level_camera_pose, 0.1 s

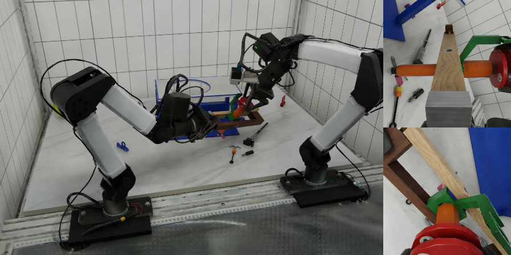R 181 484 1027, -51 84 16, 1 -18 98, 54. L 71 527 974, 71 26 66, 50 -84 -22, 24. Camera 685, 0 49 87, 100 0 0
R545621507449584516501482598054 L518632493571526566550416478024

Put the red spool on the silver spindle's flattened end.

R545621507449584516519493598013 L518632493571526566550416478000
